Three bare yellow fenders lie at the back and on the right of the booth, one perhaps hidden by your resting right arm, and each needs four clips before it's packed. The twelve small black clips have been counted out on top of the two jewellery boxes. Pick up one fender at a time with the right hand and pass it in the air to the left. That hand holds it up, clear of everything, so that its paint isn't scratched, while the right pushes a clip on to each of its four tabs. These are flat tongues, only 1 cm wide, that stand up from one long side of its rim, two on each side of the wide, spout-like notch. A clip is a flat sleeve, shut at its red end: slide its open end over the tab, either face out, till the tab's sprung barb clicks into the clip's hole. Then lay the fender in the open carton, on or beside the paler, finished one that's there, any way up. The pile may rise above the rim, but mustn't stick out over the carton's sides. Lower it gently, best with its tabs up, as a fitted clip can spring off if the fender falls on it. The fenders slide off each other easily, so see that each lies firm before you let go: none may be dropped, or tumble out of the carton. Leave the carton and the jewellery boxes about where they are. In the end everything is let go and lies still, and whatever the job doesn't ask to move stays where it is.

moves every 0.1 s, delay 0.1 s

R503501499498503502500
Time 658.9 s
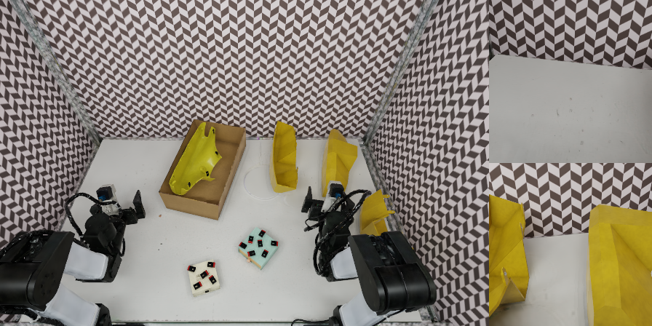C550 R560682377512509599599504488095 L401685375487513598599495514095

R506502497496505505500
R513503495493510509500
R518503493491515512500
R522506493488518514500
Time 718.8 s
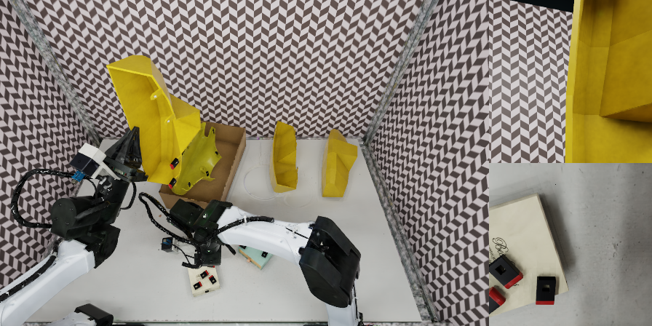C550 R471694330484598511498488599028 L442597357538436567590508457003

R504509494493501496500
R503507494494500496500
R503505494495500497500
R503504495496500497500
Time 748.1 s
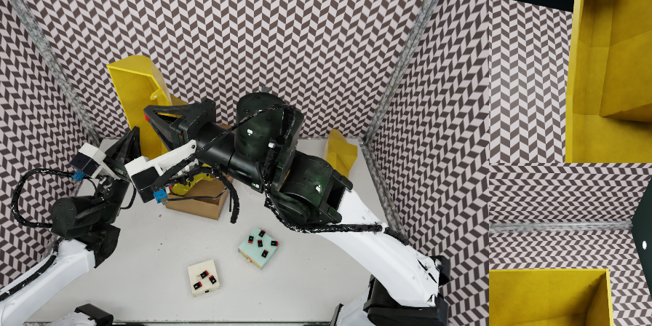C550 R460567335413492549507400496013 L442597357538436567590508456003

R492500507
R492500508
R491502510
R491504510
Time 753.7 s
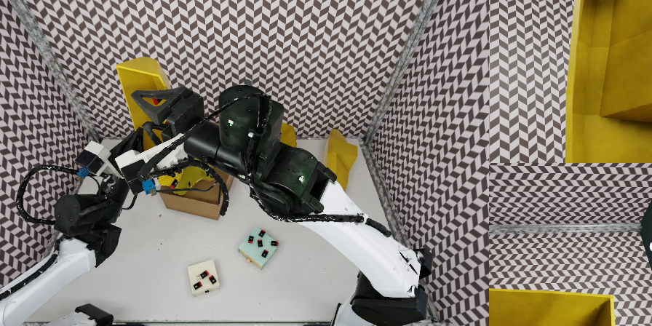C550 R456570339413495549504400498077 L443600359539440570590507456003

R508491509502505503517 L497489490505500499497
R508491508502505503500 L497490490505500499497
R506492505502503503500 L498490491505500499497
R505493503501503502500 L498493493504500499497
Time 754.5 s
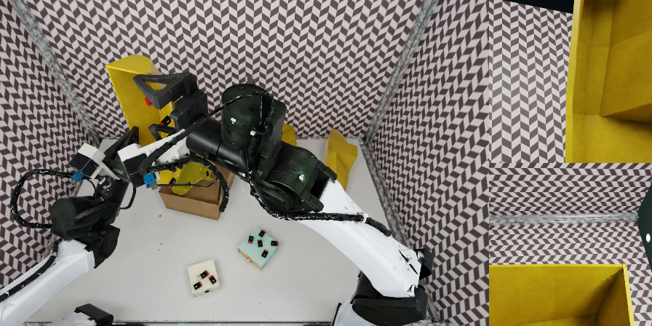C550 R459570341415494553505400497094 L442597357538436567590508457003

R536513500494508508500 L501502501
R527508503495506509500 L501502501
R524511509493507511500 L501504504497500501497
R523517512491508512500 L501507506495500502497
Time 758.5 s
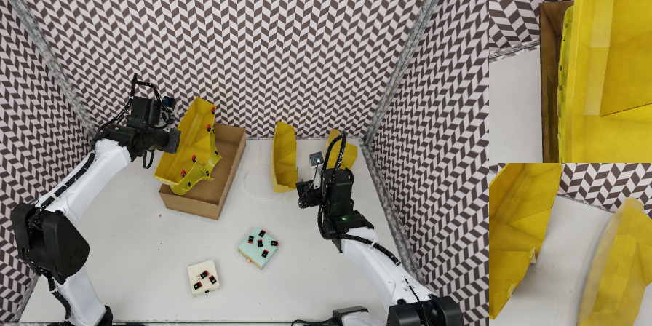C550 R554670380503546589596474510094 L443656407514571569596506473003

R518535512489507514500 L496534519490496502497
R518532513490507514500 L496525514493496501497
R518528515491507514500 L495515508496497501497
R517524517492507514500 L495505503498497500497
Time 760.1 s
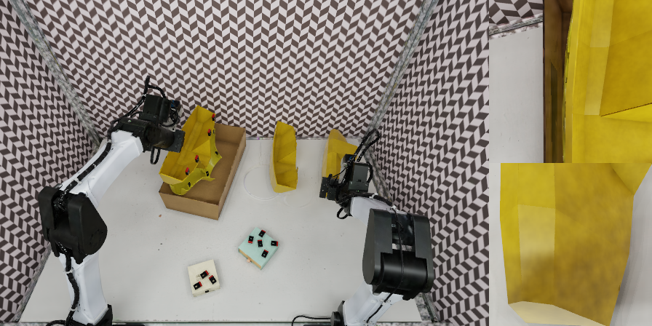C550 R577699391510571570599502484094 L442664412510577563597506477003

R500512502495501506500
R499510501495500506500
R497508500496500505500
R495506499496499505500
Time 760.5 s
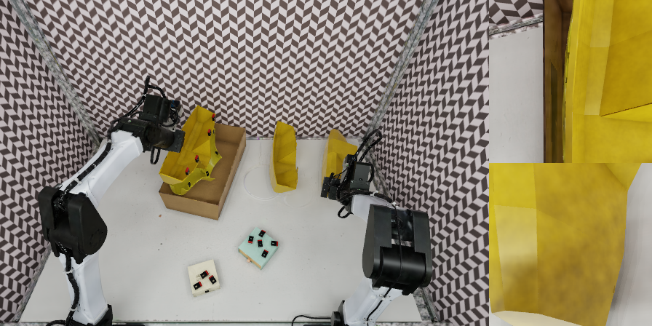C550 R579701391510572568598504482094 L442664412510577563597506477003

R494506499497499504500
R494506499497499504500
R494506500497499504500
R495505500497499503500
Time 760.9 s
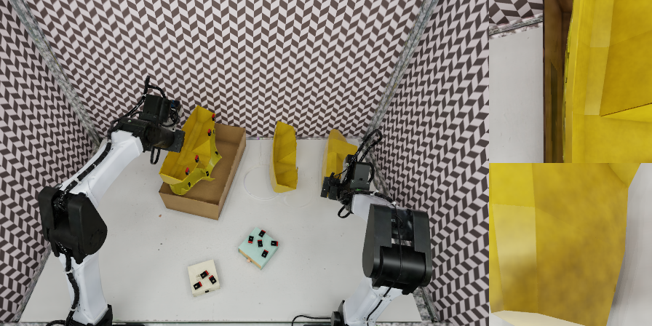C550 R578701391509573567598505481094 L442664412510577563597506477003

R496503500498499502500
R497502499
R498501499
hold
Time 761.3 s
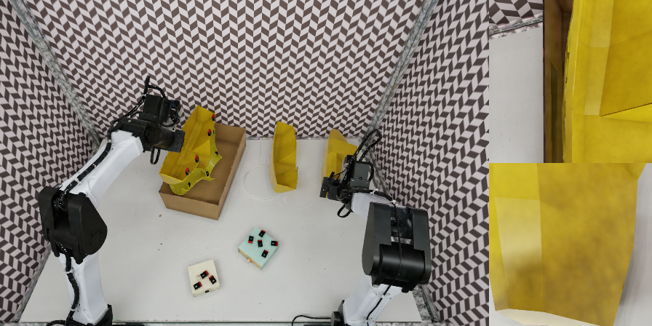C550 R577702391507575566598507482094 L442664412510577563597506477003

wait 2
L500502502
L500504504
L501506506
L502508508
L503510509
L503513511
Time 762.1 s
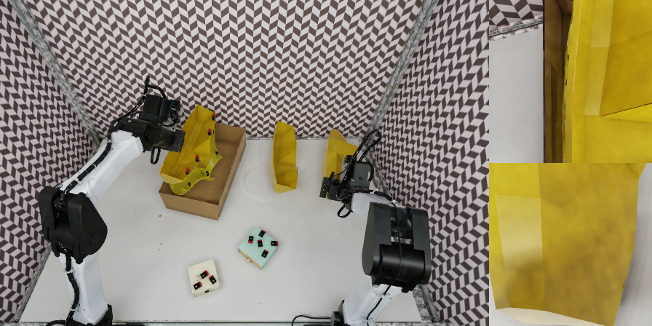C550 R577702391507575566598507482094 L442665413510577564597506477003

L503513511
L503511512
L503508512
L503506513
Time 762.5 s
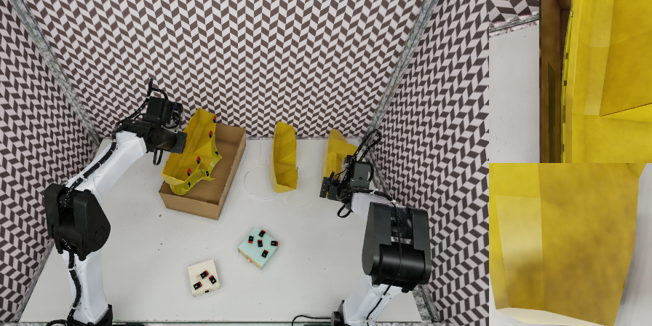C550 R577702391507575566598507482094 L443669414510578562597506477003

L503505513
L503504514
L503504514
L503504514
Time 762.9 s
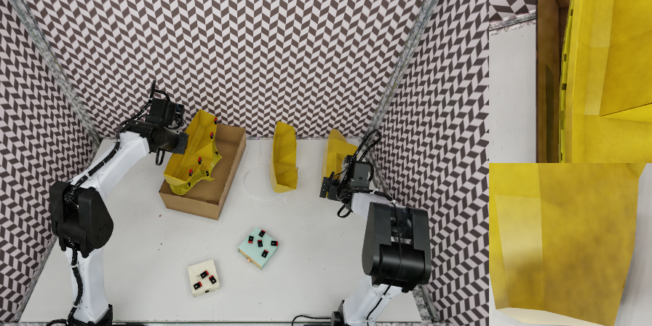C550 R577702391507575566598507482094 L443671416510578562597506477003

L503504514
L502503513
L502504513
L502504512
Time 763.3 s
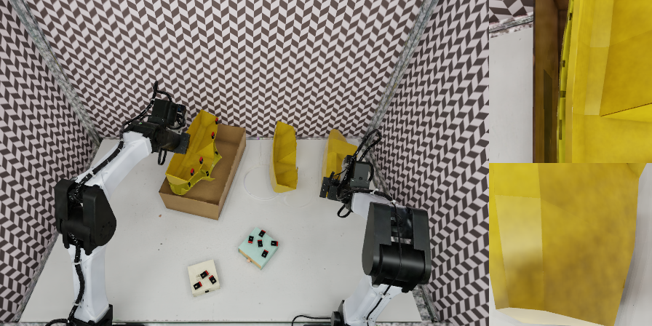C550 R577702391507575566598507482094 L444673418510578562597506477003

L502505513
L502506513
L502506513
L501506513
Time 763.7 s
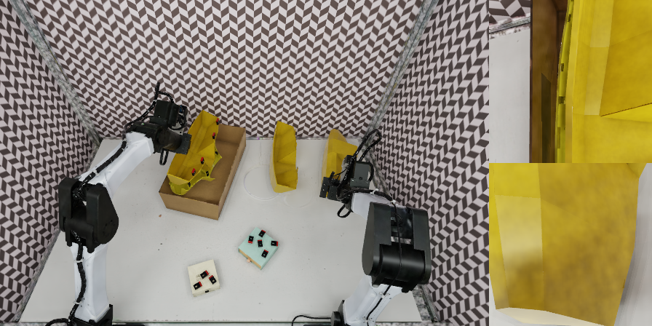C550 R577702391507575566598507482094 L444676420510578562597506477003

L501504513
L501504511
L500505510
L499507509
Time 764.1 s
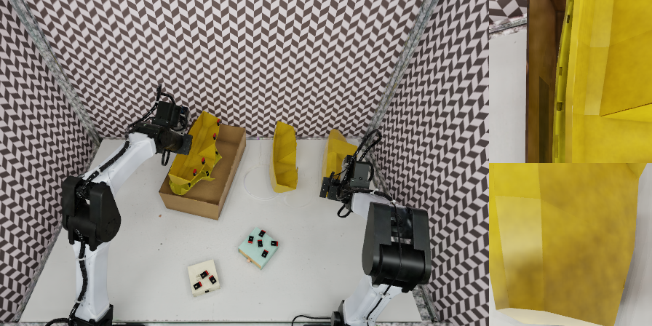C550 R577702391507575566598507482094 L445677421510577562597506477003

L499511508
L499512506
L498517504
L497519504
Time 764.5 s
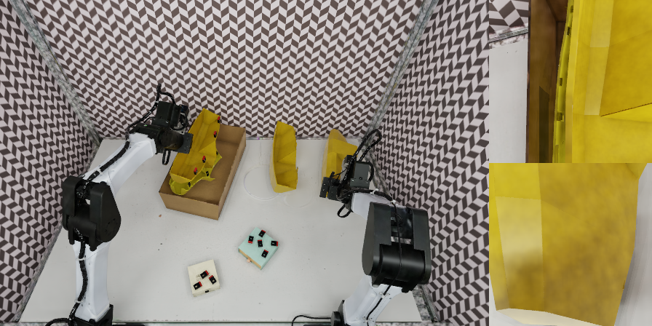C550 R577702391507575566598507482094 L445677422510576564597506477003

L497520503
L496519504
L496519504
L497517504
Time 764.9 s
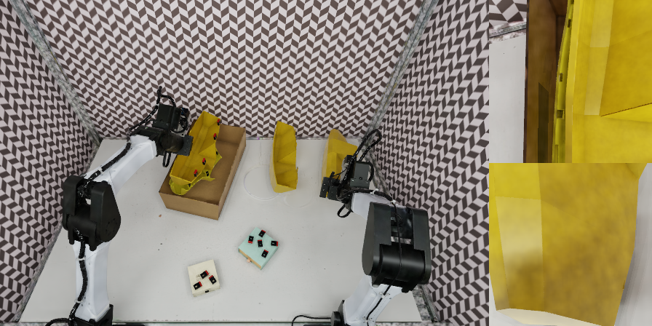C550 R577702391507575566598507482094 L444680422510576564597506477003

L497518504
L498518504
L498518504
L498519503
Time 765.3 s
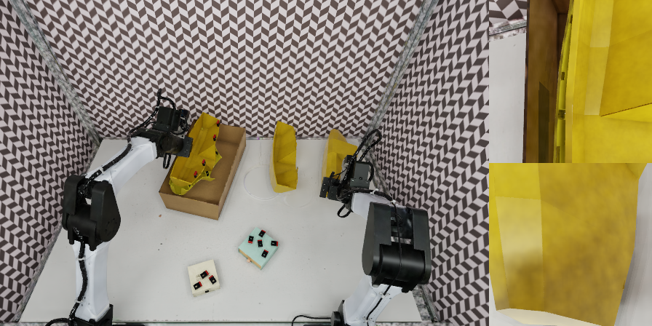C550 R577702391507575566598507482094 L444682423510576564597506478003

L498520503
L497521502
L497522502
L497524502
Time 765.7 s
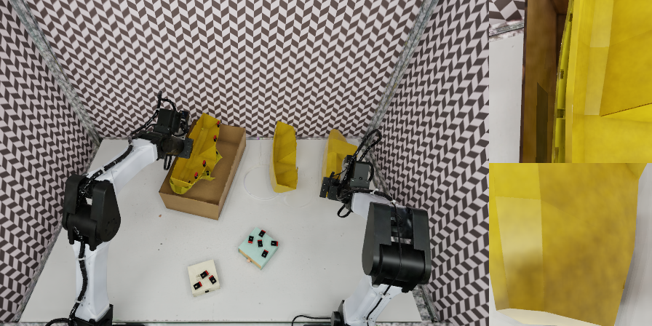C550 R577702391507575566598507482094 L444683423510575565597506477003

L497525501497501501497
L496524501496501501497
L496523500496501501497
L496519500497500501497
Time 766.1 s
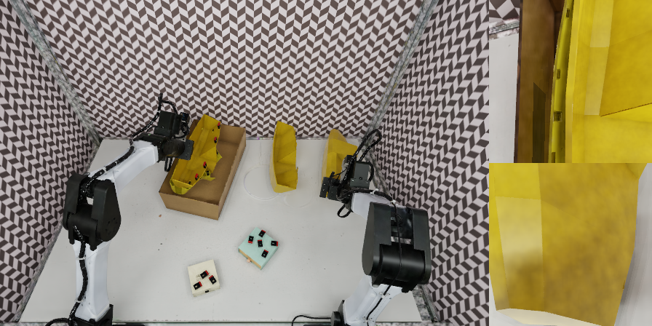C550 R577702391507575566598507482094 L445686423511575565597506477003

L497515500
L497515500
L500500500500500500497
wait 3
L500500500500500500519
L500500500500500500519
L500501499500500500515
